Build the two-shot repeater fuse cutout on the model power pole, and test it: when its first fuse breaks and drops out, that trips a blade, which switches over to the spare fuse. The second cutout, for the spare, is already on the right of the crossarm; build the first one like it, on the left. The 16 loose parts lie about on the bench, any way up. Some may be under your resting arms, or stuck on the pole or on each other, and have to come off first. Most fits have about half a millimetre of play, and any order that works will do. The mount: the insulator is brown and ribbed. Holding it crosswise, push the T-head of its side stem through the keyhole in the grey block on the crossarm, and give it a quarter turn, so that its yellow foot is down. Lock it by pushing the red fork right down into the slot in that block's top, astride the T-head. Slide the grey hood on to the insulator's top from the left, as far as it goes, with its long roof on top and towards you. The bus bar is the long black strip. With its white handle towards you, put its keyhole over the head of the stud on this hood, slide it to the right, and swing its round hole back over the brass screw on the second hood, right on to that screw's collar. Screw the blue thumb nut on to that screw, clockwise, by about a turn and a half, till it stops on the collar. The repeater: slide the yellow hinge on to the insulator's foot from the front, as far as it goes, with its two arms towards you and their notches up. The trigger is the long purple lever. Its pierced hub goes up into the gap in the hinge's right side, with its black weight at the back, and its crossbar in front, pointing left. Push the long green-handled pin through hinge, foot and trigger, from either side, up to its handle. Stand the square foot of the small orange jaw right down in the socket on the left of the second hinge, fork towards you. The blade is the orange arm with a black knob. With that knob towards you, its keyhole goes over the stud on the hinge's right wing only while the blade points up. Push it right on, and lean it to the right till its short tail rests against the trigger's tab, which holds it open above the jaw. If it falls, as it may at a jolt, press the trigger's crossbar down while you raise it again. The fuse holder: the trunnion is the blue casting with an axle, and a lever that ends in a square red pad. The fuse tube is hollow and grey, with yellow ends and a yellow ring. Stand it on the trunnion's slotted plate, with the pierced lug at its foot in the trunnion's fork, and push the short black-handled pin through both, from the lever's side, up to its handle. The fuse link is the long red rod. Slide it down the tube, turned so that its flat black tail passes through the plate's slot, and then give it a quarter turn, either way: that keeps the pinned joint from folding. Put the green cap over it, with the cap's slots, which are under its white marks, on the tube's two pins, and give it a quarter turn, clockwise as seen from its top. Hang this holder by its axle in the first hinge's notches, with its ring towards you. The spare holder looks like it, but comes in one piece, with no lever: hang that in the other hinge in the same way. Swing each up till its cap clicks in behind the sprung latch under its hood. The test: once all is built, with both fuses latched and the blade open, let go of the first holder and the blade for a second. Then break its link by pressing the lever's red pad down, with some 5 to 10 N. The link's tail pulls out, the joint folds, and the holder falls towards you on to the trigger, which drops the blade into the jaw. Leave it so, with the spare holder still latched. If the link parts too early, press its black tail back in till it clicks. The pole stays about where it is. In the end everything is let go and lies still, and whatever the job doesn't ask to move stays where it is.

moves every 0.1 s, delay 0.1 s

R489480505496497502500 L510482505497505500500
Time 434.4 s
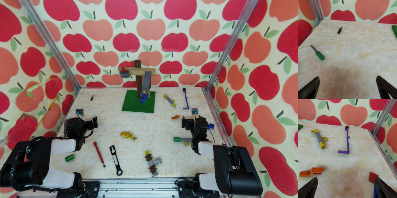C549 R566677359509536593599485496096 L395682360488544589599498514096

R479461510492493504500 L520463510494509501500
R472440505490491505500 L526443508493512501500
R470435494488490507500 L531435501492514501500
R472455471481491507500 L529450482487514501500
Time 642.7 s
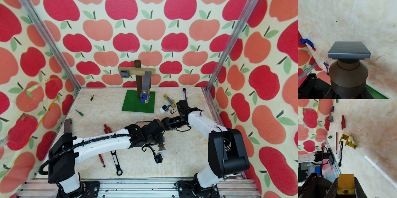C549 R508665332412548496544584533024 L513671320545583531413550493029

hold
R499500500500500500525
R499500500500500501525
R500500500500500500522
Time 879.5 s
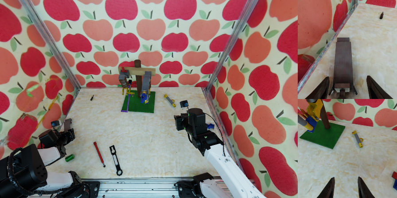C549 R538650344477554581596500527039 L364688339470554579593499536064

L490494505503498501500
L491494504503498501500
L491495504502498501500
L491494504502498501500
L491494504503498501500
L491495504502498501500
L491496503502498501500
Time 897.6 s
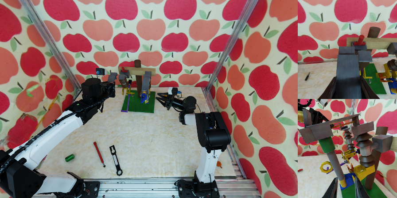C549 R509641373407483533535492594029 L445615376509525596600498491038

L508508503498499505490
L504510504497499505490
L501513505496499505490
L500513506496499504490
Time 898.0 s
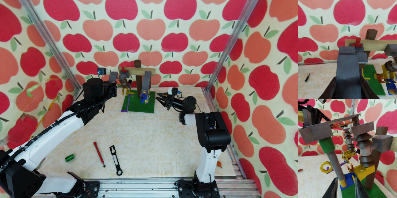C549 R509641373407483533535492594029 L447614375509524597600499491038

L501513506496500504490
L501514506496500504490
L501514506496500504490
L501514506496500504490
L501514506496500504490
L501514506496500504490
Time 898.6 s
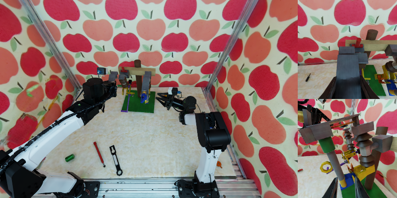C549 R509641373407483533535492594029 L447614375509524597600499491038

L501513505496500504490
L500509502497500503490
L499504500
hold
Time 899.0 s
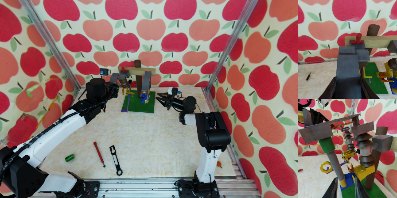C549 R509641373407483533535492594029 L447617377508527596600502491038

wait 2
L499500500
L500500500
L501499500
L502500500
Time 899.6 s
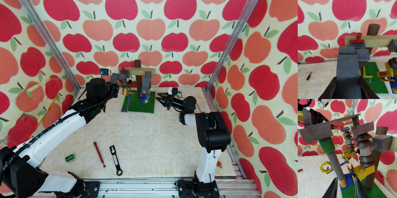C549 R509641373407483533535492594029 L447617377508528596600502491038

L502500500
L503501500499499499490
L504502500
L505502500
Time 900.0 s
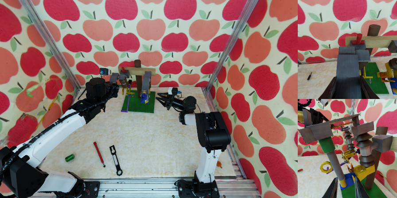C549 R509641373407483533535492594029 L447616377507527596600503492038

L506503500
L507504499
L507504499
L506504500
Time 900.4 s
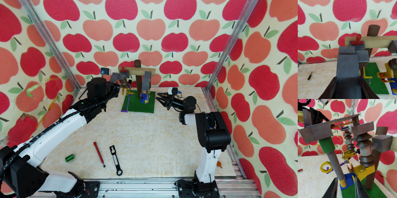C549 R509641373407483533535492594029 L448616376506527596600503493038

L506504500
L506503500
L505503500
L505502500
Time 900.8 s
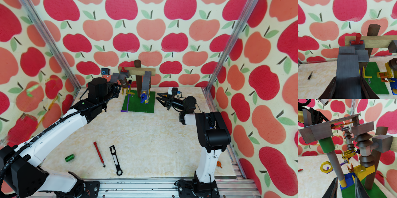C549 R509641373407483533535492594029 L448617377506528596600504493038

L505502500
L505502500
L505502500
L505502500
L504502500
L504501500
L503501500
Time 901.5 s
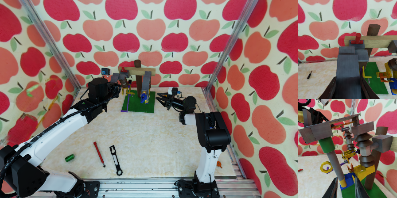C549 R509641373407483533535492594029 L448617377506528596600502493038

L503501500
L503501500
L503501500
L503501500
L503501500
L503501500
L502501500
L502501500
L502500500
L502500500
L502501500
L502501500
L502500500
L502501500
L502500500
L503501499500501502490
L504501499500501504490
L505501499500501503490
L506501499
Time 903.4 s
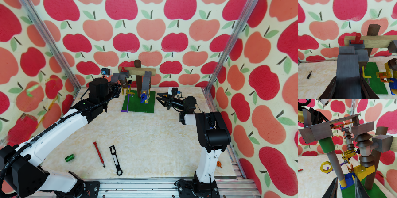C549 R509641373407483533535492594029 L449617376505528596600503494038

L506501499
L506501499
L505501500
L505501500
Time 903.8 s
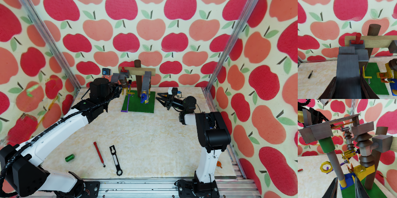C549 R509641373407483533535492594029 L449617376504528596600503495038

L505501500
L505501500
L505501500
L505501500
L505501500
L505501500
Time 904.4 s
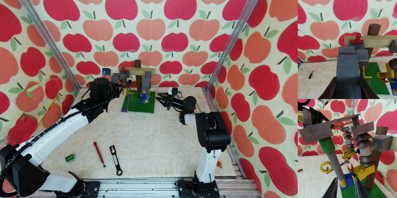C549 R509641373407483533535492594029 L449617376504528596600505495038

L505501499
L505501500
L504501500
L503502499
L502502498500501499490
L504502498
L505502498
L507502498
L508502498
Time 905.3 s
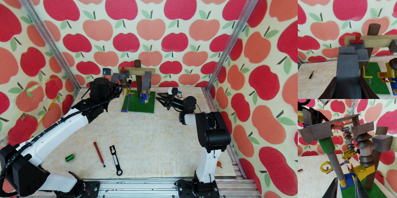C549 R509641373407483533535492594029 L449617376504528596600505495038

L507502498
L507502498
L507502498499502498490
L507502498499502498490
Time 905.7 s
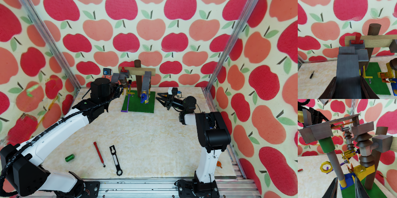C549 R509641373407483533535492594029 L449617376503528596600506495038

L507502498499502498490
L507502498499503498490
L507502498499503498490
L507502498499503498490
L507502498499503498490
L507502498499503498490
L507502498499503498490
L506502498499503498490
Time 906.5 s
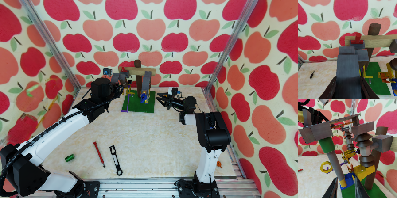C549 R509641373407483533535492594029 L449617376502528596600506496038

L506502498499503499490
L504502500
L502501501499502499490
L501501501
L500501502
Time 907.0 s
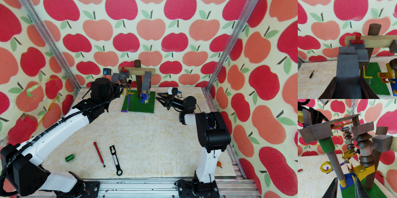C549 R509641373407483533535492594029 L449617376502528596600505496038

L500501502
L501501502500503499490
L503501502500503499490
L505501501500503499490
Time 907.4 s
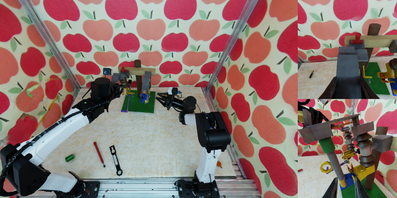C549 R509641373407483533535492594029 L449617376503528596600505495038

L506501501
L507501501
L506501501
L506501501
L506501501
L506501501
L506501501
L505500501
L505501501
L505500501
L505501501
L505501501
L505501501
L504501501
L504501501
L504500501
L504500501
L507501501
L510501500
L510501500
L513501500
L515502499
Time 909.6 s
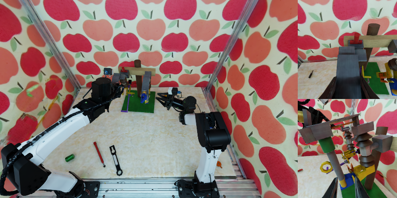C549 R509641373407483533535492594029 L450617376503529596600505496038

L515502499500503499490
L514502499500504498490
L514502500500504498490
L514501500500505499490
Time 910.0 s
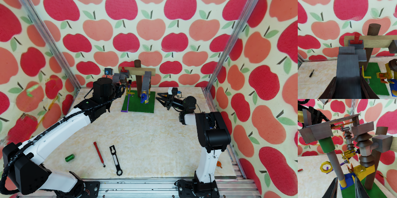C549 R509641373407483533535492594029 L451617376501528596600505497038

L514502500500505499490
L514502500500505499490
L513502500500505499490
L513501500500505499490
L513502500500505499490
L513502500500505499490
L513502500500505499490
L513501500500505499490
L513502500500505499490
L513502500500505499490
L510502500500505499490
L507501501500504499490
L504501501500504499490
L501501501500504499490
L498501501500504499490
L498501501500504499490
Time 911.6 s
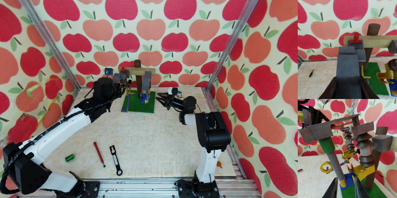C549 R509641373407483533535492594029 L451617376501529596600505497038

L499501501500504499490
L499501501500503500490
L497501501
L488501501501497502490
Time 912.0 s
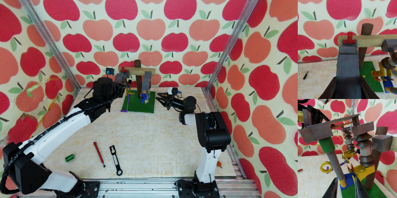C549 R509641373407483533535492594029 L454617376508529595600502490038

L486501501501496502490
L486501501501496502490
L486501502501496502490
L486501501501496502490
L486501501501496502490
L486501502501496502490
L486501502501496502490
L486501501501496502490
L486501501501496502490
L490501501501496502490
L493501501501497502490
L496501500501497502490
L496501500501497502490
L499501500501497502490
L501501500501497501490
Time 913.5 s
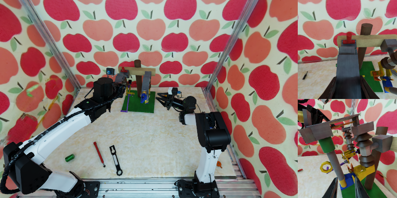C549 R509641373407483533535492594029 L455617376508529595600503491038

L502501500501497501490
L501501500500497501490
hold
L497501500
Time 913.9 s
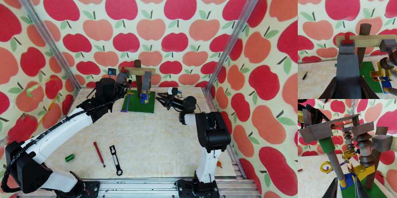C549 R509641373407483533535492594029 L456617376507529596600503491038

L496501500
L495501500
L495501500
L495501500
L495501500
L495501500
L495501500
L496501500
L496501500
L496501500
L498501500500499500490
L500501499
L501501499500500500527
L500501500500500500527
L500501499500500500524
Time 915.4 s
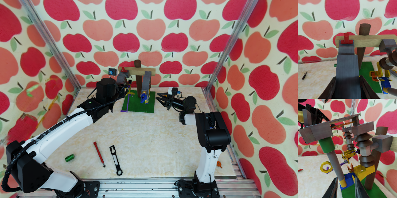C549 R509641373407483533535492594029 L459617375511528595599502488063

L490502502499496501500
L488502502499495502500
L488502502499495502500
L488503502499495502500
L487502502499495502500
L487503502499495502500
L488502502499495502500
L488503502499495502500
L488503502499495502500
L487503502499495502500
L487503502499495502500
L488502502499495502500
L487502502499495502500
L487503502499495502500
L488503502499495502500
L488502502499495502500
L487502502499495502500
L487503502499495502500
L488503502499495502500
L487502502499495502500
L487502502499495502500
L487503502499495502500
L487503502499495502500
L487502502499495502500
L487502502499495502500
L488503502499495502500
L487503502499495502500
L487503502499495502500
L487502502499495502500
L487503502499495502500
L487503502499495502500
L488503502499495502500
L487502502499495502500
L487502502499495502500
L487503502499495502500
L487502502499495502500
L487503502499495502500
L488502502499495502500
L488503502499495502500
L487503502499495502500
L487503502499495502500
L487503502499495502500
L487502502499495502500
L487503502499495502500
L488503502499495502500
L488502502499495502500
L488503502499495502500
L488503502499495502500
L488503502499495502500
L488503502499495502500
L488503502499495502500
L488503502499496502500
L490503501499496501500
L492502500499497501500
L492503500499497501500
L492503500499497501500
L492502500499497501500
L492503500499497501500
L492502500499497501500
L492502500499497501500
L492503500499497501500
L492502500499497501500
L492503500499497501500
R510490497497502500507 L491501493499497501500
R521479495494505501507 L490498486499497501500
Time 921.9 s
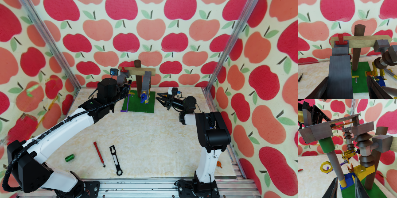C549 R509641373407483533535492594030 L460617375512528595599502488064

R530469492492507502500 L490496479499497502500
R525472492494506502500 L488497480499497502500
R524475490492506502500 L488496477499497501500
R524482488488506503500 L487498476498496501500
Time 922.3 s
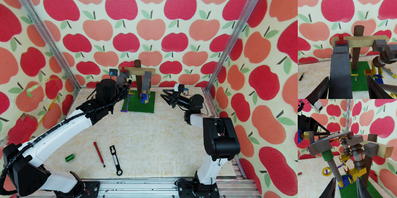C549 R517631370410483539541494591035 L459614372512527596599501487064

R531480486485508504500 L488500473498496502500
R524482489489507503500 L488501479498496502500
R523483486489507504500 L487498483497495502474
R524488483487508505500 L487496487496495502474
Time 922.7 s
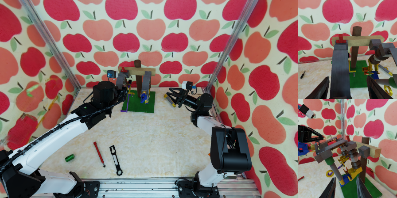C549 R525623366413484546547502588035 L459612366512527596599501488052

R531486480485510505500 L489492486495495502486
R524486485489508504500 L491490487497496501500
R518485480488509506500 L490494480493497500500
R515490476483511509500 L487502473488498501500
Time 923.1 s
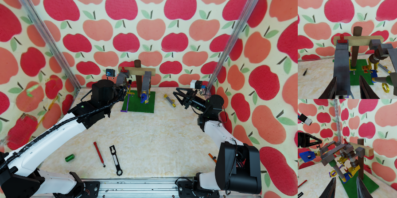C549 R532617360417485554553509584035 L459610364511530595599501489039

R515494478483511509500 L486503473488498501500
R509490477485513509500 L484513470487500500500
R502496478483515511500 L483528468485502499500
R500505484482513510500 L485530473486503500500
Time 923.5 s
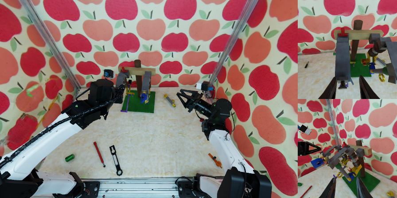C549 R534611351425486565561523576035 L458611358512540591599498488039

R490507486483513510500 L487539472484504500500
R482510490483514509500 L489543473483504499500
R479515491483514509500 L488545473483504499500
R477514492485514507500 L487545472483503499500
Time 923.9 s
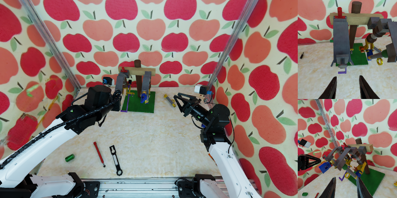C549 R526610343431488572564536568035 L456622351518552583598494483039

R476514495487515504500 L488544471483503498500
R471516496488514503500 L488546469482503497500
R484513500491513501500 L489535476486502498500
R487508499494514501500 L489533477486501498500
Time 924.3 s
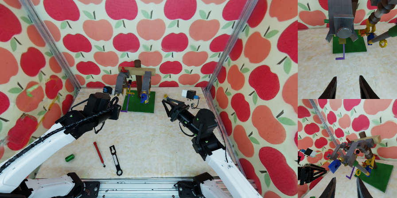C549 R513613339435495576566545560035 L455634344523564574597489480039

R484503497496514500500 L490534477485500498500
R471500490496512500500 L489541474482499498500
R482497495498511500500 L489533478485498499500
R487494495499515501500 L489532479484497500500
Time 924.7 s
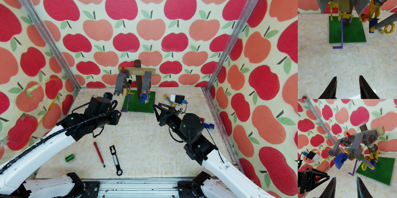C549 R502616335440501580571546553035 L455643339525572565597483481039

R486492492499518501500 L489532480484496500500
R476490484499518501500 L488537478481495500500
R479489486500524502500 L487546474476493501500
R488490490500531504500 L486551471473492501500
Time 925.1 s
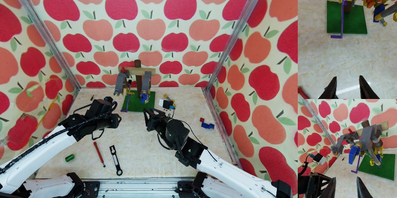C549 R493617330447503585576545546035 L454647336526578557596478485039

R498490496501535506500 L485553467470490502500
R506488501502536510500 L484552465469489502500
R513487507503536513500 L484547463470488502500
R513488507504535514500 L483545461470487503500
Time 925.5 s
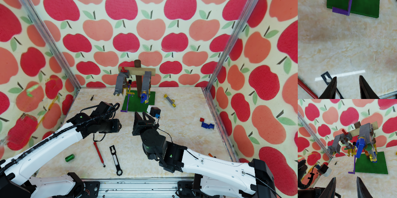C549 R486619327471504595586544525035 L453660330524589539597475498039

R511491506504532515500 L482541459469486504500
R510494503504530514500 L482537458469485504500
R511493512504522512500 L481534457469485505500
R513491523503514509500 L480532455470484506500
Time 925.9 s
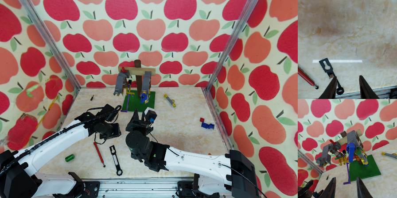C549 R486619330499500600586551501035 L452670323521596518596477515039

R511490520503507507500 L480528454470484507500
R508489513502504506500 L479526454469484508500
R500492503502500505500 L479522455470484508500
R498494501501499503500 L480519456472485508500
